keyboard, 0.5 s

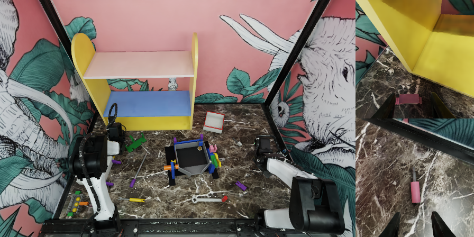R 442 828 379, 52 81 28, 43 3 -90, 40. L -381 837 588, -49 51 71, 87 22 44, 46. Camera 878, 0 77 64, 100 0 0

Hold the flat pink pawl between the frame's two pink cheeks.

L> x1
